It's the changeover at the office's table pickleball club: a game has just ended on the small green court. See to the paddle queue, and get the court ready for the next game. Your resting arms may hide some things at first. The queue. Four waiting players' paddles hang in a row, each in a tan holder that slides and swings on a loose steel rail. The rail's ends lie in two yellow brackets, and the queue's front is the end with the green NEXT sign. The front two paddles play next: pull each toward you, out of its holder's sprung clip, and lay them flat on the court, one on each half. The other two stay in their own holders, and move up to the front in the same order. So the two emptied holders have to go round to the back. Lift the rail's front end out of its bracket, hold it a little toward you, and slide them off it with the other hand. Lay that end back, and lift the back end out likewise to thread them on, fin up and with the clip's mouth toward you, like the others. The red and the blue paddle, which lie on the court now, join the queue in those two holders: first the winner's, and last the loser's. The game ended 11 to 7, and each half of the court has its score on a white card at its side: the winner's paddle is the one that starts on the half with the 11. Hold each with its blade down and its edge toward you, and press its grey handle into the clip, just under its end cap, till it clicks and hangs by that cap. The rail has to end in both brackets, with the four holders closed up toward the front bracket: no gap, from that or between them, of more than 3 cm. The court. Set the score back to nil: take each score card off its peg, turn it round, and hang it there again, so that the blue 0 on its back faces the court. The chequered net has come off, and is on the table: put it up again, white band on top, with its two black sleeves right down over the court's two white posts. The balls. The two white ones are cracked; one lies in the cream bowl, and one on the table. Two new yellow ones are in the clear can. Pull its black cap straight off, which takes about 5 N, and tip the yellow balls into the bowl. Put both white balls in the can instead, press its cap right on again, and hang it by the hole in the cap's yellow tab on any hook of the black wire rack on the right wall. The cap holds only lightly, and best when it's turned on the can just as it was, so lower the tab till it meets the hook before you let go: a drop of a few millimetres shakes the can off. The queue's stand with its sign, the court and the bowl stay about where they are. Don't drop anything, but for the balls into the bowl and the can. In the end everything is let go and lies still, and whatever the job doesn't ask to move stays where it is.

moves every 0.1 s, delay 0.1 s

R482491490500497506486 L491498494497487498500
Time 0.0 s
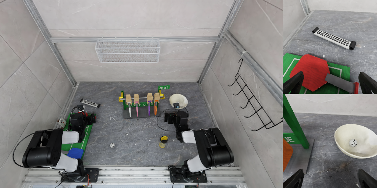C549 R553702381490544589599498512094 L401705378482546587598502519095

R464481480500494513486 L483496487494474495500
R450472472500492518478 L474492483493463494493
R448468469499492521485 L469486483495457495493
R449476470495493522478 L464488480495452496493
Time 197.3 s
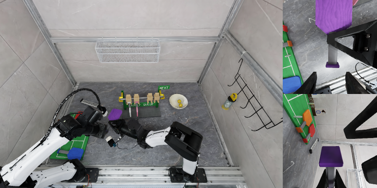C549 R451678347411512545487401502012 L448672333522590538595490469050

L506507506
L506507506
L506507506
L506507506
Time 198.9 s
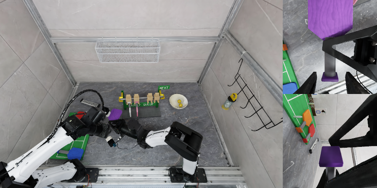C549 R451678347411512545487401502012 L451677335523590538594489468050

hold
hold
L500500500500501500460
L500500500500501500460
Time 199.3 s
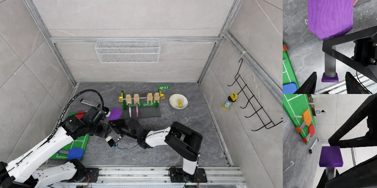C549 R451678347411512545488401502012 L451677335524590538594489467041

L500500500500501500469
L500500500500500500475
L500500500500500500475
L500500500500500500475
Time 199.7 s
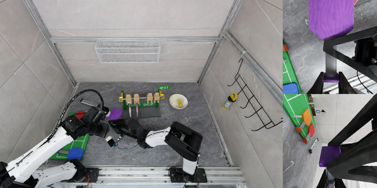C549 R451678347411512545488401502012 L451677335523590538594490467025

R500500500500500500523
R500500500500500500523
R500500500500500500519
hold
R500502500
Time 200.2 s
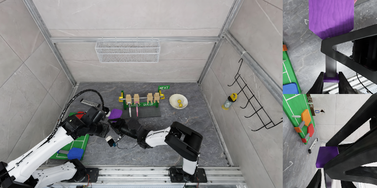C549 R451677347411511545488401502033 L451677335524590537594489467025

R500502500
R518500492
R535499483
R550494483495499499500 L484502507499499500490
R554489490491498500500 L468504514499497500490
R553482506481497499500 L462510513495488501490
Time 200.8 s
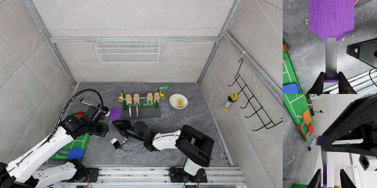C549 R462672343411509545491400501033 L448678337523590538595489470025

R551484512472495497500 L467512505493483500490
R549490515464493495505 L476515496490475500490
R545493514459491494505 L476520492487466501490
R544500513456490493500 L474523490486458502490
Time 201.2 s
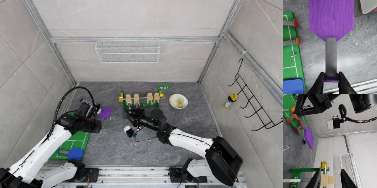C549 R480654351411509545498401517036 L437681341515592536599488489025

R544507512453490492500 L471524490487453504490
R544515514451490492500 L468523489489450505490
R543519515450491493500 L467522489491448506490
R543529519449492494500 L466522489493447508490
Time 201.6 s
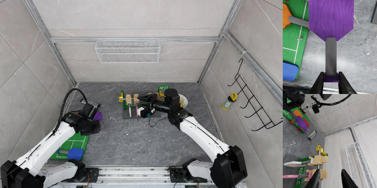C549 R496643363411522539497411545037 L430689339500596528595491531025

R543535520448493494500 L466521489494447509490
R545537521449494495500 L465521488497447511490
R545535521450495496500 L464520487499446512490
R545534519450497497500 L464520486501447514490
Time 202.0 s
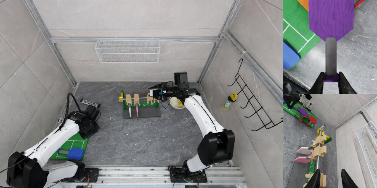C549 R512644379413539529494432574037 L422696338483597518569499572025

R545533517450498497500 L464519488503447515490
R528529498459497499500 L466521489505451515490
R512524480468496502500 L468522490506456515490
R500519469475496503500 L475527491505467513490
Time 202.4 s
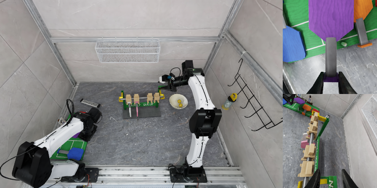C549 R527649393416551519494457590037 L413703335467594507528502596025

R496512474481496504500 L481531493504478511490
R496509480485497504500 L487527494502487508490
R496509484487497504500 L490520496502492506490
R496508486488498504500 L492512498501495505490
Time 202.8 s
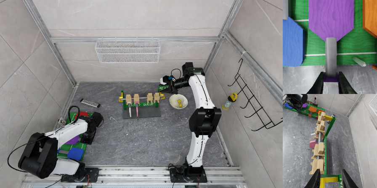C549 R527651389416553513492465593037 L410713334460592503506500600025

R496508488489498504500 L492510496500497505490
R496508491490499503500 L491506494498498505490
R498509493492499502500 L492503492497498505490
R498508496494499501500 L493502491497498504490
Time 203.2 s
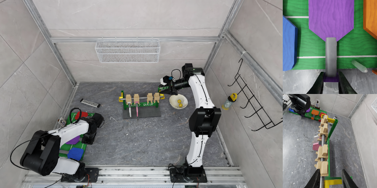C549 R527651387415551509492469595037 L409716335459591505504496600025

R499505497496500501500 L493502490496498504490
R499502499 L493501490496499503490
L494501489495499503490
R500498500 L494501490496499503490
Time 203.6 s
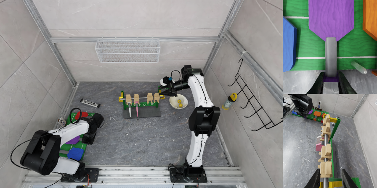C549 R526654386414551506492474596037 L409716335458591506504496600025

R500498500 L495501491496499503490
R500498500 L496500491496499502490
R500497500 L497500493497499502490
R500497500 L498499495
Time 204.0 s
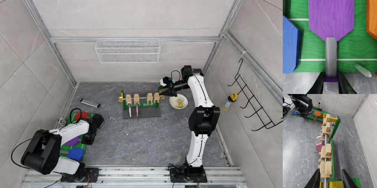C549 R526654386414551506492474596037 L408716334456590503503498600025

R500497500 L499499497
R500497500
R500497499
R500497499
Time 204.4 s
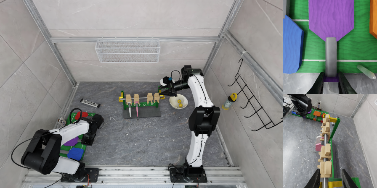C549 R526654386414551507492474596037 L408716333456590502502499600025

R500497499
R500497499
R500497499
R500498499
R500498499
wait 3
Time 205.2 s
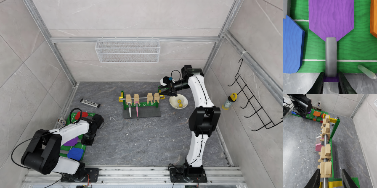C549 R526653386414551507492474596037 L408716333456590502502499600025

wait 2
L499500501500500500517
L499500501500500500517
L500500501500501500516
L502500503
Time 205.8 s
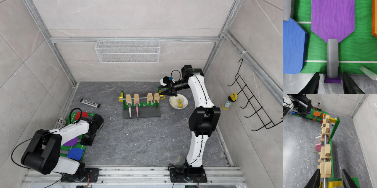C549 R526653386414551507492473596037 L407716332455589500502501600040

L503501505
L503501505
L503501504
L509479505503501498500
L515458505504501498500
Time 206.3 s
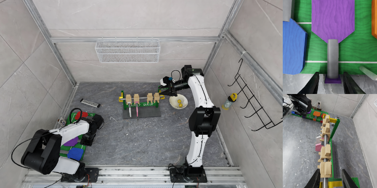C549 R526653386414551507492474596037 L407716332454589500503501600042

L522441514512501497500
L526436520518502496500
L525441520521502496500
L524443524524501496500
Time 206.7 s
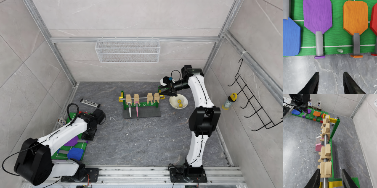C549 R526653386414551507492474596037 L415700338459590516507485599042

L524442529527501495500
L525440534530502494500
L526438536532502493500
L528436538533503492500
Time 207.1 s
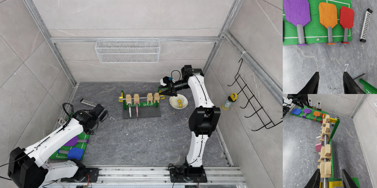C549 R526653386414551507492474596037 L422683346464585540510461592042

L531435542534503490500
L533433544535504488500
L537437542535505488500
L541439541534506488500
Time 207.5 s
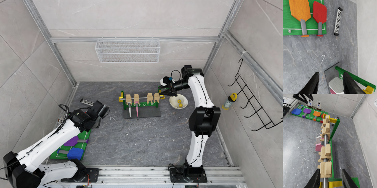C549 R526653386414551507492474596037 L430668355472572563511437577042

L548445538532506487500
L552450537531505487500
L559461534528505487500
L563469531527504487500
